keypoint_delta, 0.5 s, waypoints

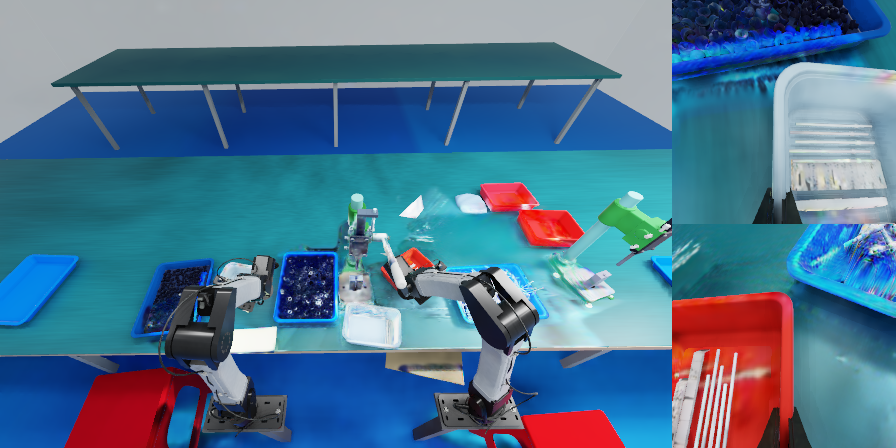R 300 836 474, 53 69 49, 55 15 -82, 6. L -345 826 428, -68 69 25, 21 -15 97, 6. Camera 876, -1 74 68, 100 1 0

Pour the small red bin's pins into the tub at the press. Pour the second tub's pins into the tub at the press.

R499444501503501496496499507 L500444502499501494502499506
